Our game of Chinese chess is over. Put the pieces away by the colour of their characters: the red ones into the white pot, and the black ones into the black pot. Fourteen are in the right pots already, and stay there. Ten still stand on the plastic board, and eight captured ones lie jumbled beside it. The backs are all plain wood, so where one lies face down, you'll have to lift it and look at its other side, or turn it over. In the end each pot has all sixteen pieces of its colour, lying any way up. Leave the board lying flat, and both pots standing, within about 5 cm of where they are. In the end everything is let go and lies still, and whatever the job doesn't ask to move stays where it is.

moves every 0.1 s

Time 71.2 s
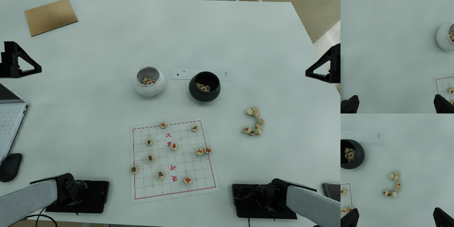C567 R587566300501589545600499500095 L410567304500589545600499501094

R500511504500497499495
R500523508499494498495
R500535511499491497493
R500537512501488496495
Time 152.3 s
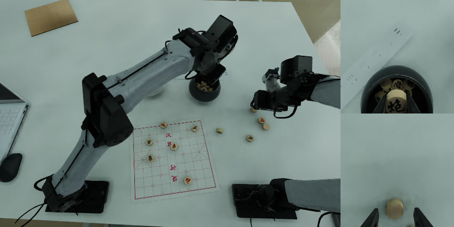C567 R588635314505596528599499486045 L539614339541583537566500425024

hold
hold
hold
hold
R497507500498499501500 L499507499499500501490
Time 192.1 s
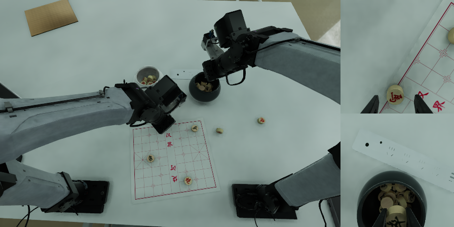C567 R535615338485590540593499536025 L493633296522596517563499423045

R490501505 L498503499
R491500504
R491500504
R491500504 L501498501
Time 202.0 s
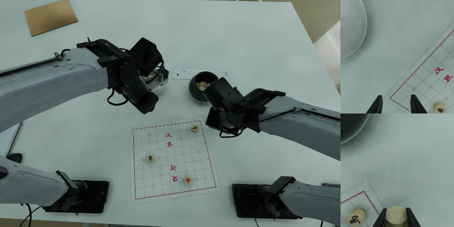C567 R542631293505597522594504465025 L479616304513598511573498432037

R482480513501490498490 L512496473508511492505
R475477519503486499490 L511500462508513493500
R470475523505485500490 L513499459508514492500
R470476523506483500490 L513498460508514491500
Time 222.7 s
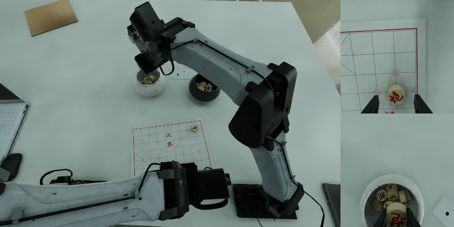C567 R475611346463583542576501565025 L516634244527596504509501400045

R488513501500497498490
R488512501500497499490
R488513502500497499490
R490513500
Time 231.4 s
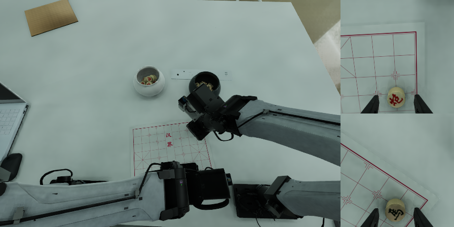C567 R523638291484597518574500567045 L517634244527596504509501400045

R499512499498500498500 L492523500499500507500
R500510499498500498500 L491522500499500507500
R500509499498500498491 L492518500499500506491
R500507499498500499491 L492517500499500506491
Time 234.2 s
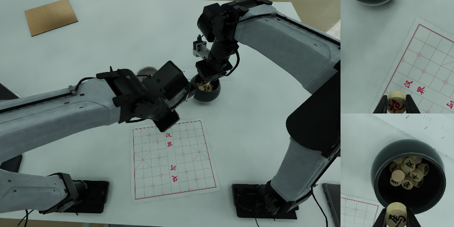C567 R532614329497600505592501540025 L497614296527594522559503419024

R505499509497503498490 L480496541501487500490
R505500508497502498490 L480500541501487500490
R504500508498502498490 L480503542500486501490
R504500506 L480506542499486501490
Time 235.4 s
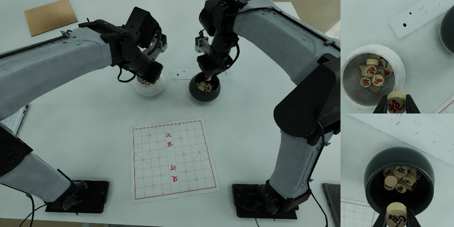C567 R534614333498600503593501537025 L483610334522590537585501447024

L486512528500492500490
L488512526499493500490
L491511518499495501490
L492511516499496501490
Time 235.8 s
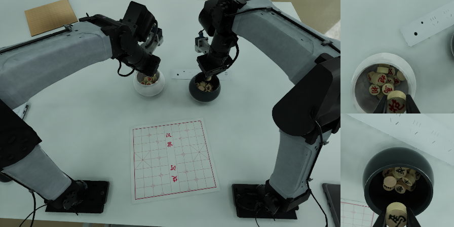C567 R534614333499600502593500537025 L481611341521590539588500452024

L491512514499496501490
L491512513499496501490
L491513513498496501490
L492512513498496501490
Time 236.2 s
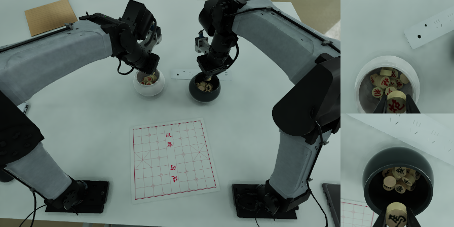C567 R534614333499600502593500537025 L480611343521589540588500453024

L493512511498497501490
L491513510498497501490
L491514509498498502490
L491514510498498502490
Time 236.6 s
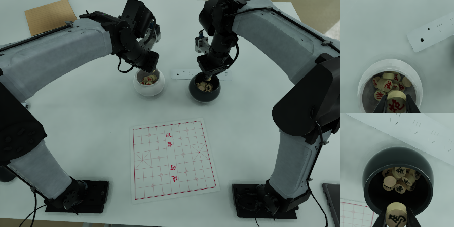C567 R534614333499600502593500537025 L479611345520589540589500455024

L492514510498498502490
L493513508498498501490
L493513506498499502490
L493512505498499502490
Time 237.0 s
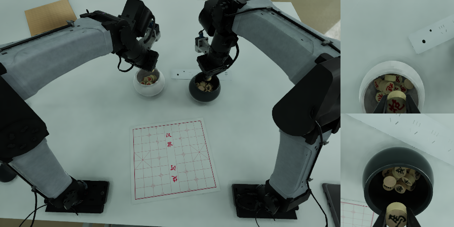C567 R534614333499600502593500537025 L479611346520589541589500455024

L494512504498499502490
L494512504497499502490
L494513504497499502490
L494512503498499502490
L495508500
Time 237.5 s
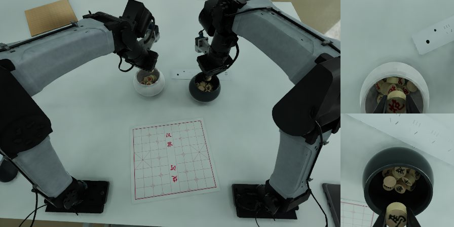C567 R534614333499600502593500537025 L478613348519590539590500456024

L497503499
L498503498
L499502498
L498502498
L498502498
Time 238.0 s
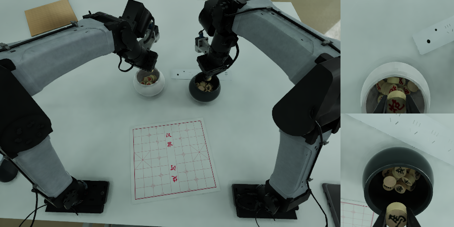C567 R534614333499600502593500537025 L478613348519590539590500456024

L499503498
hold
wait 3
R500508500498500500490 L500507500498500500490
R500516499496500499490 L500514500497500501490
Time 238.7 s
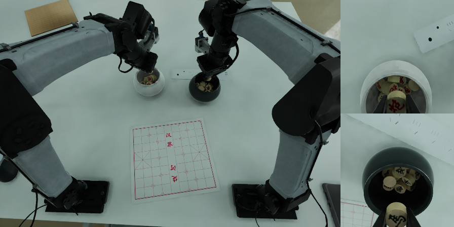C567 R534614333499600502593500537025 L477614347518590539590501456024

R500524499494500498490 L500522499495500502490
R500527498493500498490 L500528499494500502490
R500525497494499498490 L500529498494500502490
R500521497495499498490 L500526498494500502490
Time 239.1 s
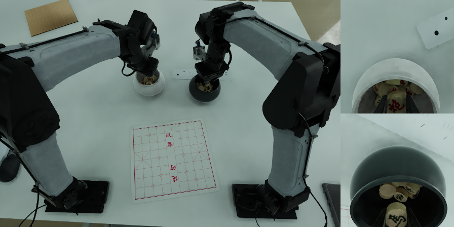C567 R535623332502600494593500537025 L477622347515593534590501456024

R500515498496500499490 L500520499496500501490
R500513497496500499490 L501515500497500501490
R500509498497500499514 L501509500498500500514
R500504498498499500512 L501507501498500500513
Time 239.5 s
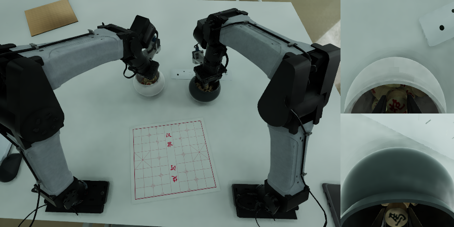C567 R535627332504600491593500537032 L477625346514594531590501456031

R499488500503499501508 L501494502501500499509
R499475501506500503500 L502480503504500497500
R499457501509500504500 L502460503507500496500
R499439500512499505500 L502442503510500494500
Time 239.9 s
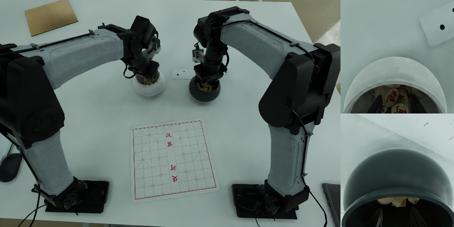C567 R535624333503600494593500537036 L477624346514594532590501456036

R503435491510500505500 L498434495510500494500
R507439481507500503500 L494433487508500495500
R511453472503499502500 L491446481505500497500
R512466468 L488461476
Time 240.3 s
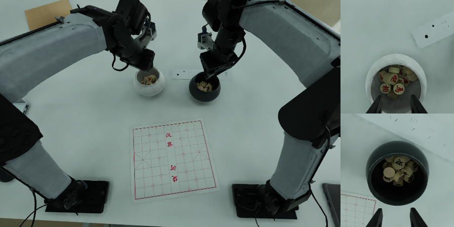C567 R536607330499600503593500537036 L475607344518590539590501456036

R512477468499499500517 L488476474500500499517
R511480472499499500517 L488482474499500500517
R509483476500499500526 L490483478500500499525
R508483478501499501517 L492481483501500499517
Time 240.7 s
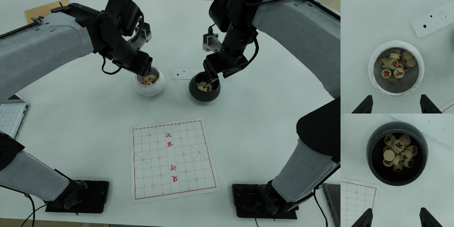C567 R539603323500600502593500537065 L472604337518591538590501456064

R506487483501499501509 L495483488501500499509
R505487485501499501517 L496484489501500499518
R505489486501499501517 L496487489501500499517
R505490487500499500509 L496487490502500498509
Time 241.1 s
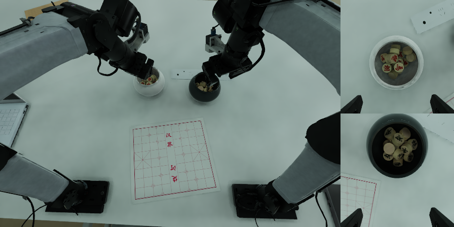C567 R540602320500600501593500537085 L471603334517591537590501456086

R505490487501499501509 L496486490502500498509
R505489487501499501509 L497485491502500498509
R505490486501499501505 L497485492502500498505
R504489487 L497487491
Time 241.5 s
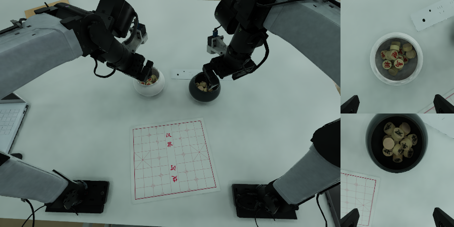C567 R541601318500600501593500537094 L470602332517591537590501456094

R504491488 L497488491
R504492489 L497489492
R503493491 L498489494
R502493492 L499489496
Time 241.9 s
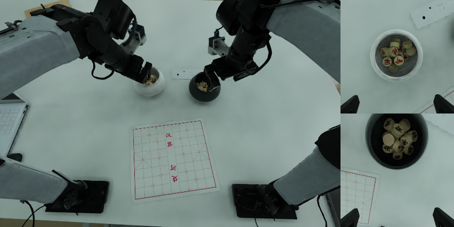C567 R541601316500600501593500537094 L469602331517591537590501456094

R502493493 L500489497
R502493493 L500489497
R501492494 L500490497
R501492496 L500493498
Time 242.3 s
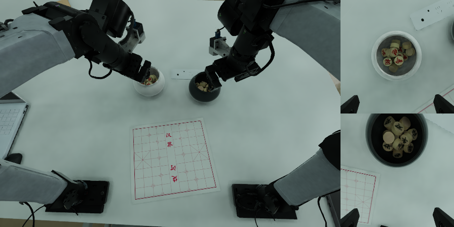C567 R542599315499600502593500537094 L469599330518590539590501456094

R500495498 L500498499
hold
R500502499
R500502499
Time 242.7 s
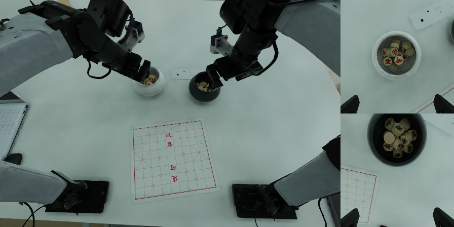C567 R542598315499600503593500538094 L468599330518590539590501456094

R500502499
hold
hold
hold
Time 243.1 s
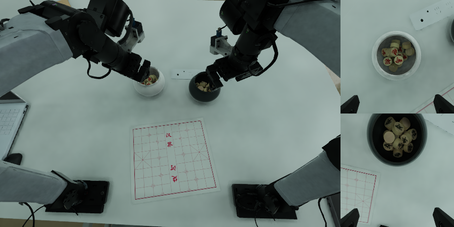C567 R542598315499600503593500538094 L468599330518590539590501456094

hold
hold
hold
hold
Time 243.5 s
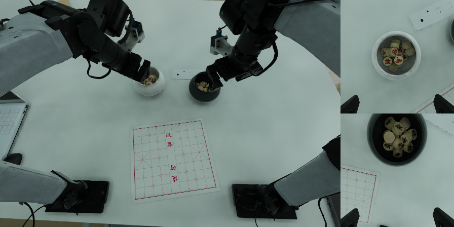C567 R542598315499600503593500538094 L468599330519590539590501456094

hold
hold
hold
hold
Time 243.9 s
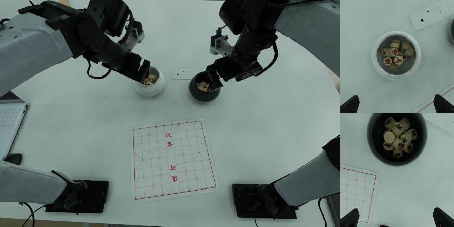C567 R542598315499600503593500538094 L468599330519590539590501456094

done
